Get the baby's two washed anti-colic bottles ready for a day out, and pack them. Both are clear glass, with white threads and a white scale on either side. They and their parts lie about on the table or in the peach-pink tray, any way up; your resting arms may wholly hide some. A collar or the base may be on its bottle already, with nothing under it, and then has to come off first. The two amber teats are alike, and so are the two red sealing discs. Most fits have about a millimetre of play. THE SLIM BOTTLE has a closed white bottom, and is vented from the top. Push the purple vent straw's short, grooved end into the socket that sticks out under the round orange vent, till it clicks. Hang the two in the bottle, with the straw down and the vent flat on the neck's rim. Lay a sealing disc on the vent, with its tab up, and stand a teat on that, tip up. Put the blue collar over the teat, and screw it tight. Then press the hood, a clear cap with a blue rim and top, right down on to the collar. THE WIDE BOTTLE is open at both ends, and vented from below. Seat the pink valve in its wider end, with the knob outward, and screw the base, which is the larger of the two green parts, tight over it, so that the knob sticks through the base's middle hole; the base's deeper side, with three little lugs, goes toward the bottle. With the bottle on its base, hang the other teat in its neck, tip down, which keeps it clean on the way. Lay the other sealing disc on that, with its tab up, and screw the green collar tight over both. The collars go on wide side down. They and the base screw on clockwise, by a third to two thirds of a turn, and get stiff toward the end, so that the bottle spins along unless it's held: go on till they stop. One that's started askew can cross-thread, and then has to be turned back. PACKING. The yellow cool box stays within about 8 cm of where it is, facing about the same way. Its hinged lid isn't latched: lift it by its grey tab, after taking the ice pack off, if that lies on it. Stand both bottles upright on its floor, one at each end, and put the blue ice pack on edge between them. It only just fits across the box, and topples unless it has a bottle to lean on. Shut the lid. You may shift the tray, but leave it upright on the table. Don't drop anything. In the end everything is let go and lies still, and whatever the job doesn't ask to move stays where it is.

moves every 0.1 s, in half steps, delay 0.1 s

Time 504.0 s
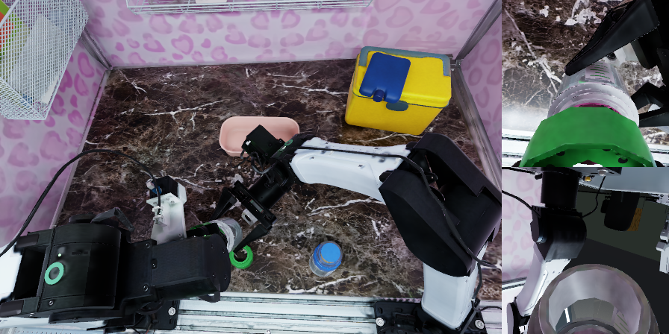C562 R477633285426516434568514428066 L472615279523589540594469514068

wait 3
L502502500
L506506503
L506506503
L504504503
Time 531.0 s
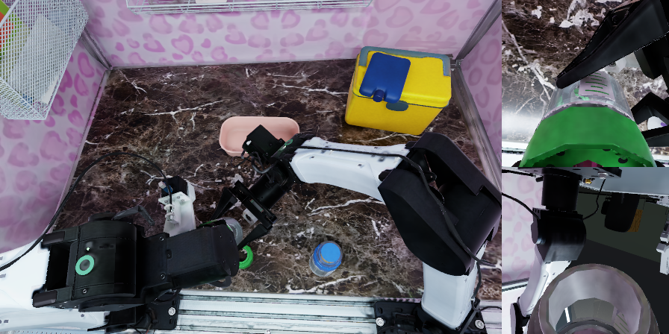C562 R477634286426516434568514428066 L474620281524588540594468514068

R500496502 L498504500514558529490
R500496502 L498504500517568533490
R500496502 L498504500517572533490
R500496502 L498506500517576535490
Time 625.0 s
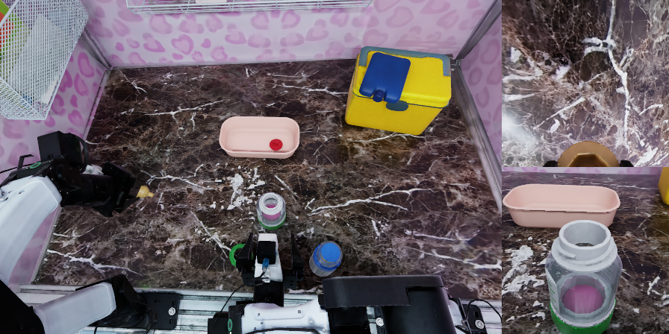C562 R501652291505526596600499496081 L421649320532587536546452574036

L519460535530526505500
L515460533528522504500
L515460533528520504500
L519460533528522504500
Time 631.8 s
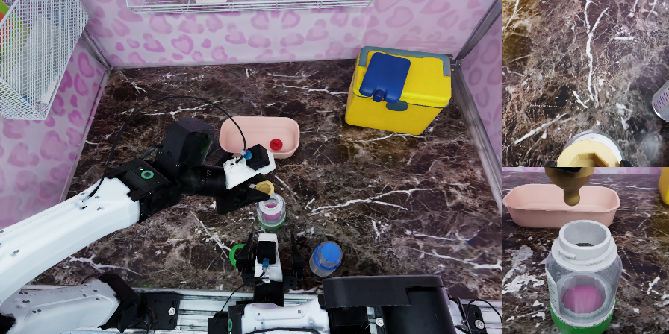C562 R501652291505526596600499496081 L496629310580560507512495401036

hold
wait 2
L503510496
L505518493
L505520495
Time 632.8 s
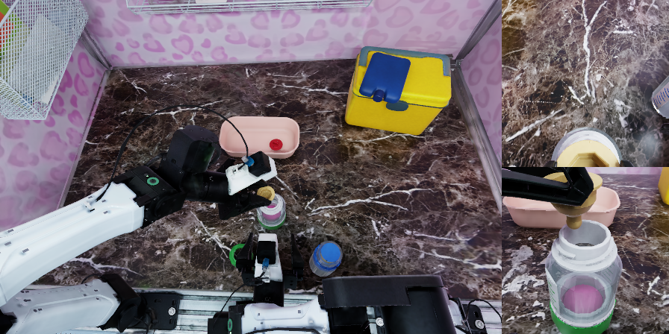C562 R501652291505526596600499496081 L496633308579560507512495401036

L508508499
L508508501
L506508501
L504508501
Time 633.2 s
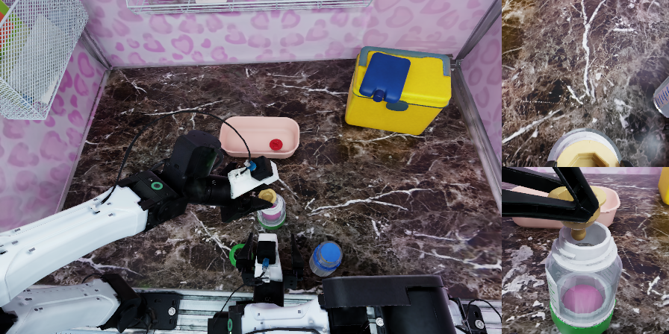C562 R501652291505526596600499496081 L497635308580560507512496401036

L504504501
L504500501
hold
hold
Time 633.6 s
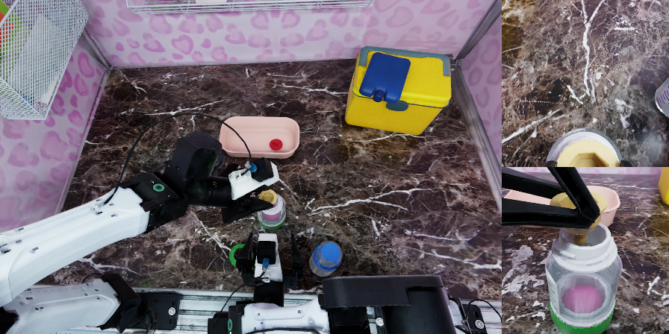C562 R501652291505526596600499496081 L497636308580560508512496401036

hold
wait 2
L504504501
L506506503
L506506503
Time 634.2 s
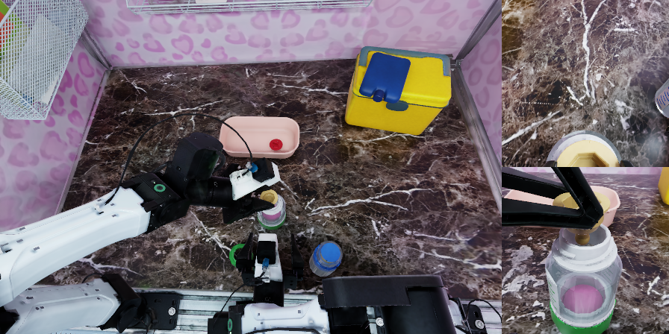C562 R501652291505526596600499496081 L498636308580560508512496401036

L506502503
L504498503
L504498503
hold
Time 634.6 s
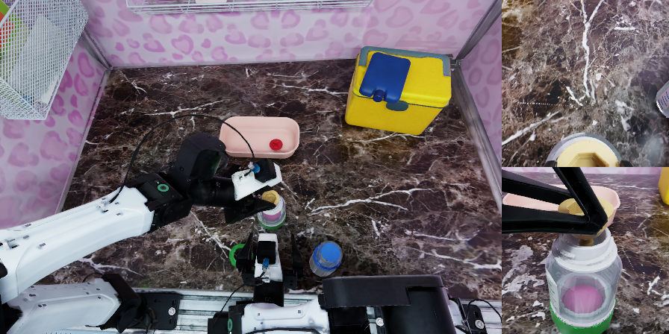C562 R501652291505526596600499496081 L499637308579560507512496401036

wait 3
L500502502
L500508502
L500512502
L500516500
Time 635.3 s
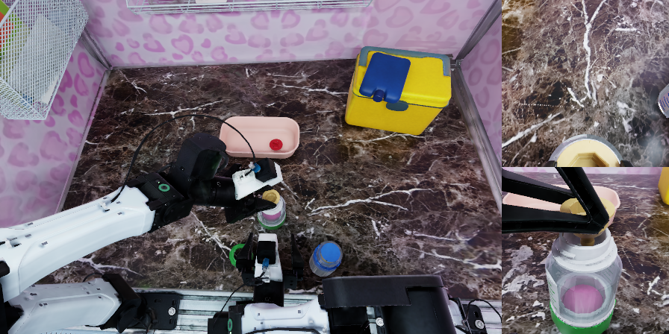C562 R501652291505526596600499496081 L499638308580560508512496401036

L498516500
L498514500
L498512500
L500512500
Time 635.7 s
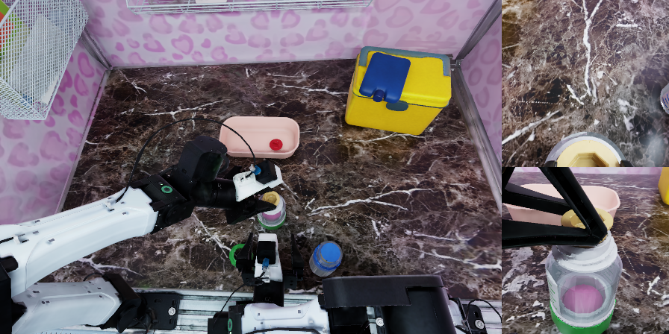C562 R501652291505526596600499496081 L499640308580560508512496401036

L498516500
L498518500
L498518498
L496522497
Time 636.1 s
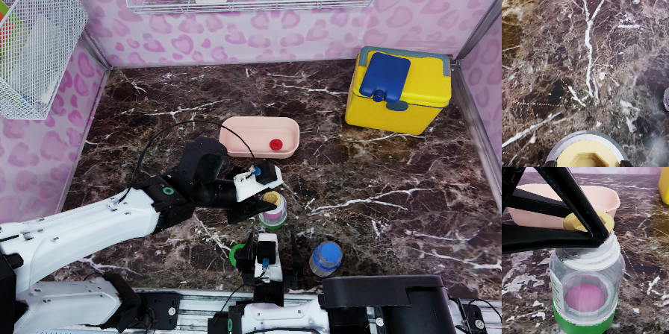C562 R501652291505526596600499496081 L499640309580559508512498401036

L495522495
L493524495495500505500
L491524492495500507500
L491524492495500507500
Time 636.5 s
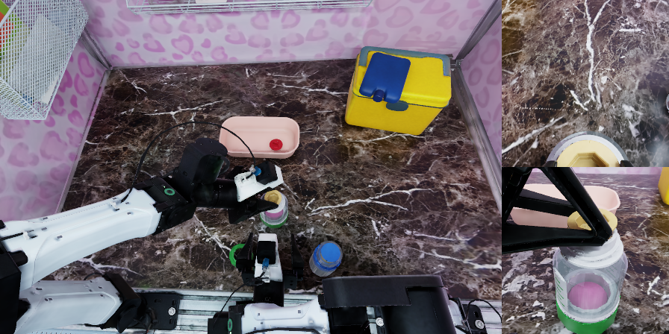C562 R501652291505526596600499496081 L500640309581558509512499401036

L489524492495500507500
L489524492495500507500
L491524492495500507500
L500500500500500500500
hold
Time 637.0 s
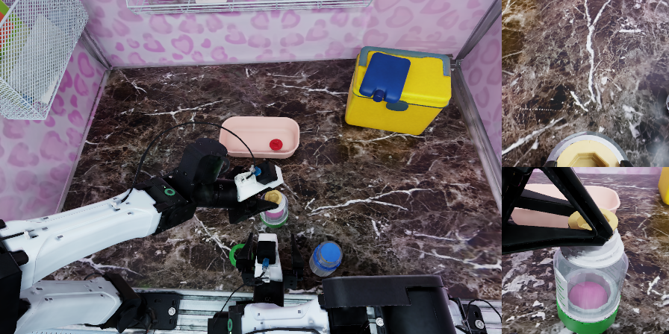C562 R501652291505526596600499496081 L500640309581557509512499401036

hold
hold
L500502500500500500516
L500502500500500500516
L500500500500500500510
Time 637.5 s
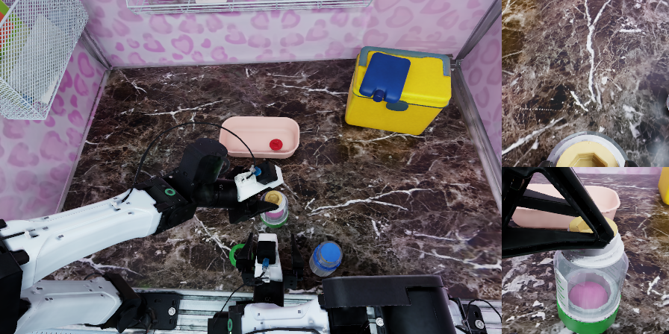C562 R501652291505526596600499496081 L500641309581558509512498401046

L502490502
L504484503
L504486503
L504486503
L504486503
L504486503
L504486501
L504486503
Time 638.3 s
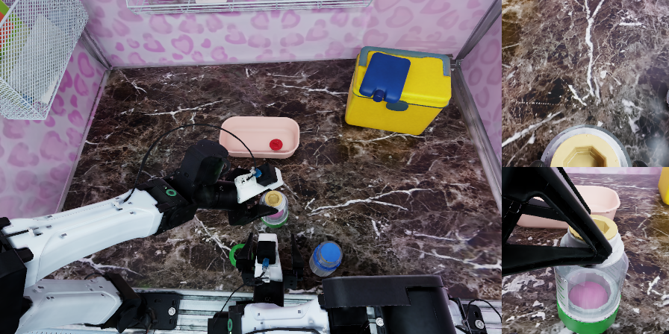C562 R501652291505526596600499496081 L500642309581559509512498401051

L504490503
L504492503
L504494501
L504494501
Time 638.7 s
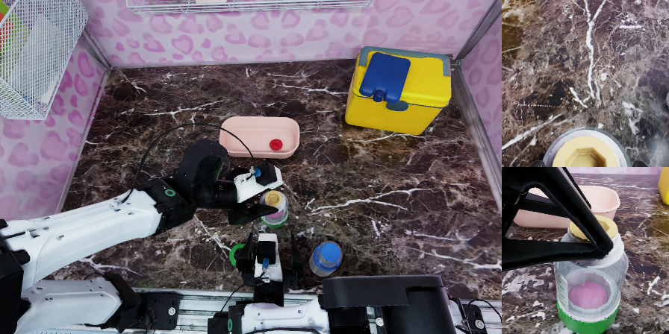C562 R501652291505526596600499496081 L500641309581558509512498401051

hold
hold
hold
R500500500500500500460 L478484496
R500500500500500500460 L454470495500498502500
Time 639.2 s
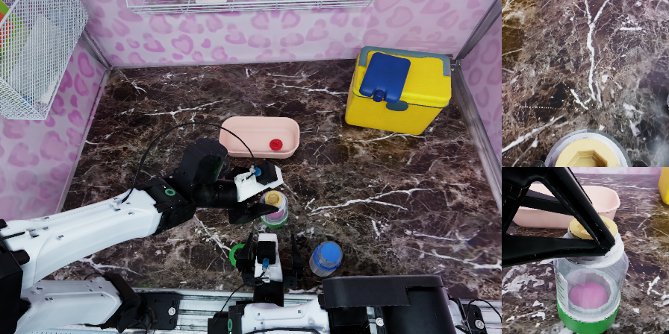C562 R501652291505526596600499496072 L500641309581558509512499401051

R500500500500500500465 L431466491497494506500
R500500500500500500486 L412474492494488511500
R500500500500500500493 L433500487492490513500
R485474504503498496500 L435516487487486518500
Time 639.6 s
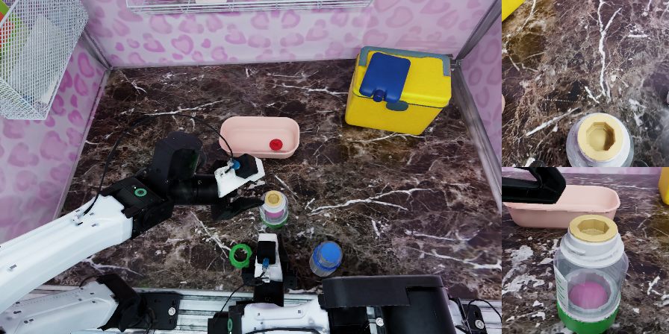C562 R501652291505526596600499496029 L491631310581556516518502402051

R470448509505496493500 L433524491484482522500
R462436512506496491500 L429524499486478522500
R461420516508496489500 L424518504490474523500
R465406519510494487500 L424516504490470525500
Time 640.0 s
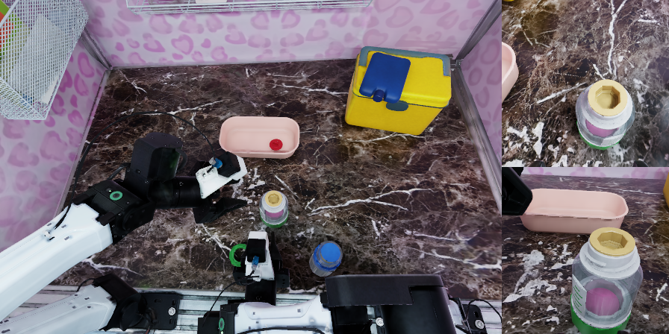C562 R496648291504527596600497497029 L482631309577561520526500403051

R467400519510494485500 L422516508490470525500
R469390519512494486500 L422516508490468525500
R471386520512496486500 L422518508488468526500
R474384520515496484500 L422520506488468526500
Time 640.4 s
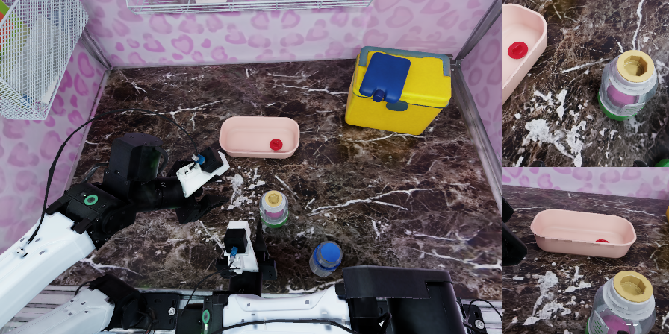C562 R490637294504524597600492498029 L473629310568567530539501408051

R488410514512496488500 L441518503489474520500
R493406515512496488500 L439518502489474520500
R495400515512498486500 L433518503489472520500
R489382520514498488500 L424512508488468522500
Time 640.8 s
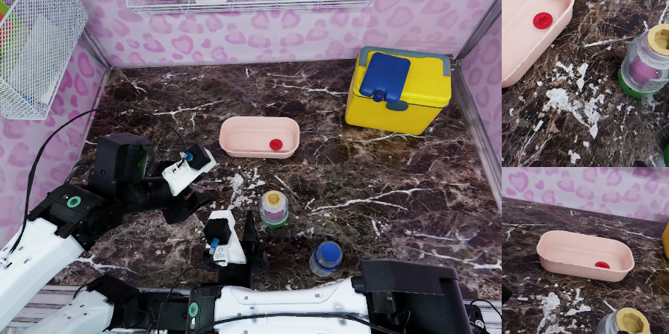C562 R487626296504521598599484500029 L465629311559573535549503413051

R493400517513498492500 L441512503491474519500
R504404515512498490500 L439514500489474518500
R506398515512500488500 L433514501489472520500
R503384519512500490500 L422512504488466522500
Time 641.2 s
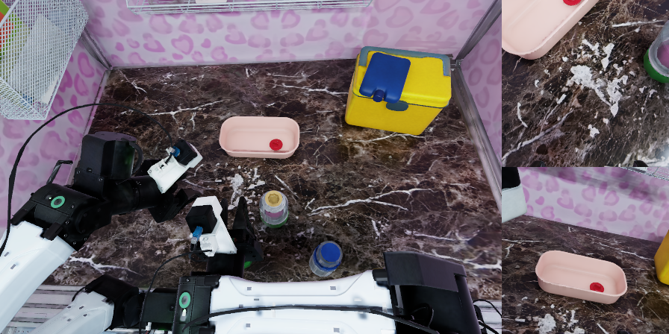C562 R485615298504518598598479500029 L457628312549577541559505419051

R508380526510502487500 L410508506488462524500
R518390529507502481500 L400508504488458526500
R517414523507502483500 L419512501488466522500
R520436528499504482500 L419512497486466524500
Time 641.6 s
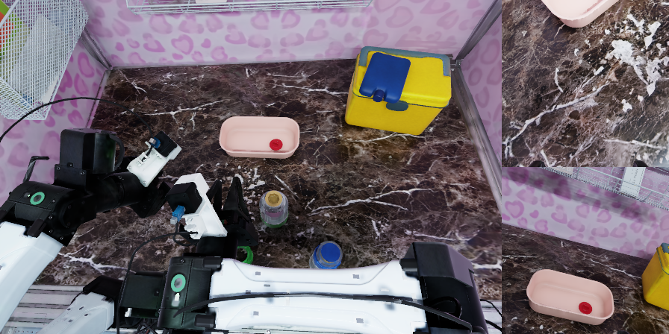C562 R484602302506516598596471499029 L446627315534581547572509431051

R519454531493506481500 L413512498486464524500
R516466527492506485500 L423510498489468520500
R517500533483506481500 L427512498487468520500
R514532537472506475500 L430514497485470520500
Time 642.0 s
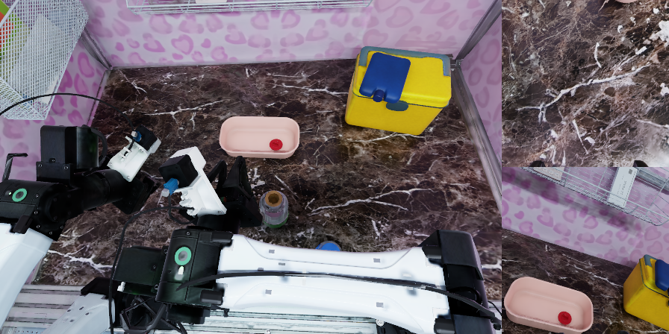C562 R487595306511517598593463496029 L436625316520584550580515442051

R515554543462506472500 L434512497487472518500
R514564549458508471500 L442512497487476516500
R503550531469504481500 L463516492488484512500
R500548524468500483500 L475516492489488508500
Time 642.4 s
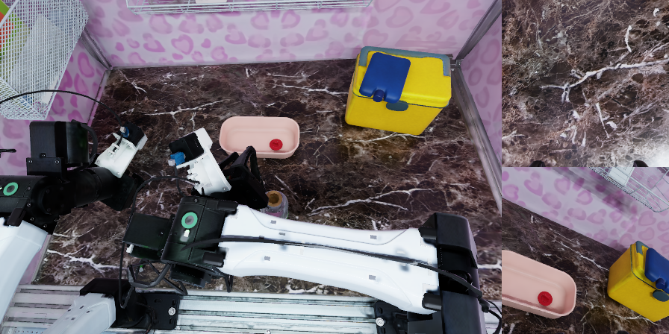C562 R491601314520530593586449498029 L429625317510586550585519451051

R501544520470500485500 L483516491491492507500
R502542523470500487500 L485514492491492505500
R499532520477500492500 L485514492491492505500
R499528516479498495500 L487514492491494505500
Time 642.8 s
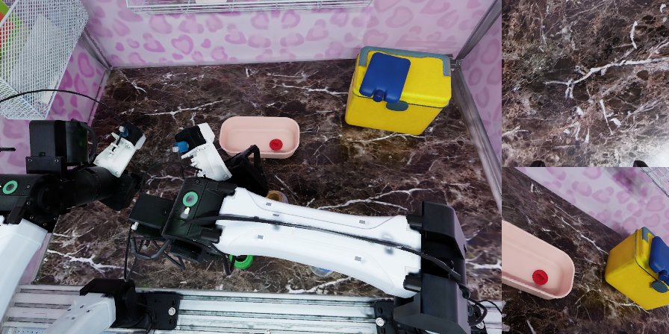C562 R493607317524540588581441505029 L428625317508587549586519452051

R494524511482498497500 L489512494493494505500
R492522511484498499500 L492508497495496503500
R492522513486500500500 L494506497
R492520515486500502500 L498504498
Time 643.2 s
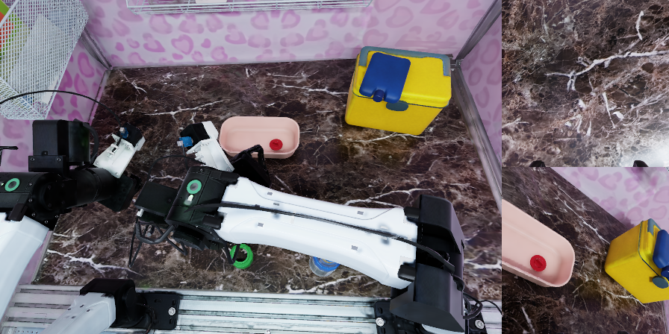C562 R494610319527547584577437510029 L427626316505588547586520454051

R492518515488498502500
R494518513488498500500
R492514511489498502500
R489512506493500505500
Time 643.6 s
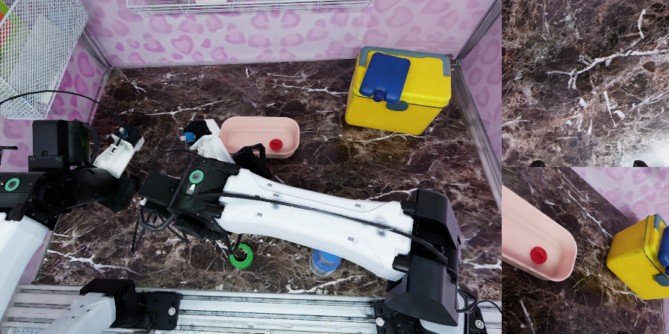C562 R495613321528551581575436514029 L426626316504588546587520454051

R487508504497500506500
R487506504499500508500
R487504504499500506500
R487502504499500508500
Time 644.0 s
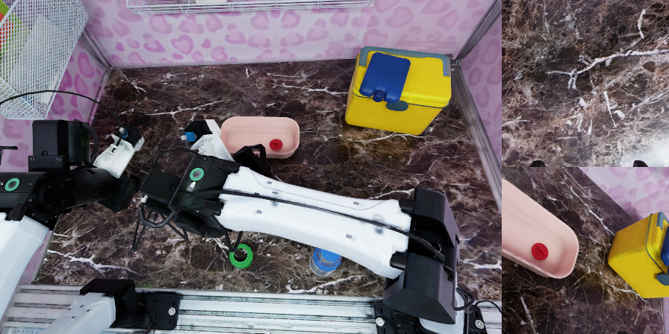C562 R495614321529552580575435516029 L426626316504588546587520454051

R489500504501500506500
R493500503
R495500503
hold
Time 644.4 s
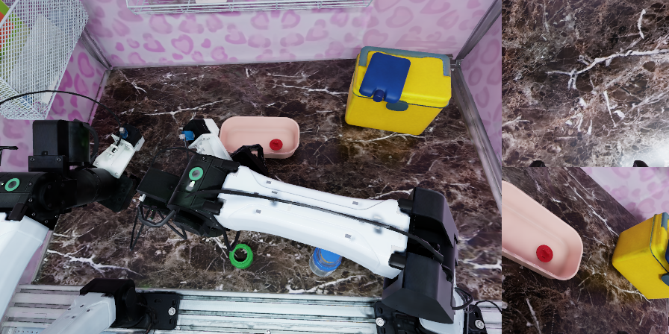C562 R494614321527553580576437516029 L426626316504588546587520454051

hold
hold
hold
R508520513485498493500
R514540527469496489500
